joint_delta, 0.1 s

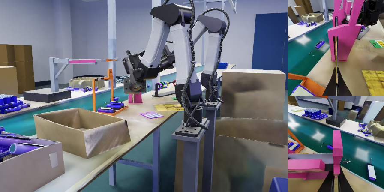R joints -8 83 33 21 -28 -20, 394 -197 124, 83 36 -43, 44 -90 8, 8. L joints -23 100 34 37 34 18, 339 -24 78, 45 -80 -40, -87 -49 0, 2. Camera -165 1025 258, 39 -90 -18, -92 -39 0

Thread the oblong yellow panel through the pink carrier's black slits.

R512501491478461504492 L482504523485478499498
